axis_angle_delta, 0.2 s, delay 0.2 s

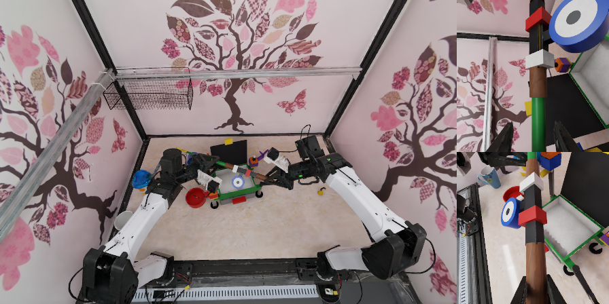R 263 -97 261, 15 76 -63, 92 -34 -19, 20. L 325 103 286, 53 -80 -26, -21 18 -96, 41. Camera -125 60 888, 64 -1 -77, -3 -100 -1

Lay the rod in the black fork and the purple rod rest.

right position: 0.0 0.0 0.0; gripper: 0.0
left position: -2.9 4.8 1.3; rotation: -0.30 0.95 0.11 2.4; gripper: 4.2
